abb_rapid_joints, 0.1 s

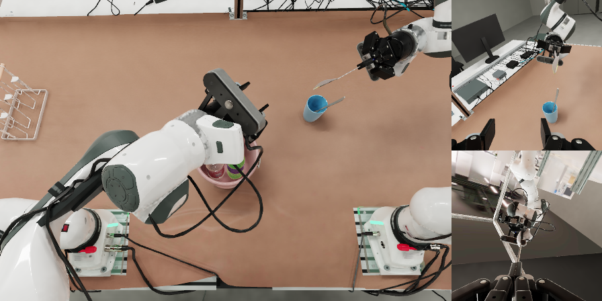R joints -16 11 13 -123 72 54 24, 367 -288 452, -54 79 27, -82 -44 -36, 3. L joints -7 -49 -57 -139 -38 163 13, 249 -8 506, 66 -58 -48, -74 -63 -25, 59. Camera -47 49 1027, 32 1 -95, -1 -100 -2
T_ROB_R: MoveAbsJ [-16.1,11.3,13.5,-123.2,72.4,53.9,24.0], vmax, fine, tool0;
T_ROB_R: g_MoveTo 2.9;
T_ROB_L: MoveAbsJ [-7.1,-49.5,-56.6,-138.8,-37.8,162.9,12.6], vmax, fine, tool0;
T_ROB_L: g_MoveTo 59.3;

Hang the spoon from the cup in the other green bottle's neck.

T_ROB_R: MoveAbsJ [-16.8,7.2,13.1,-132.2,77.1,52.8,24.6], vmax, fine, tool0;
T_ROB_R: g_MoveTo 0.5;
T_ROB_L: MoveAbsJ [0.7,-56.4,-63.0,-135.9,-28.0,162.9,16.4], vmax, fine, tool0;
T_ROB_L: g_MoveTo 59.1;
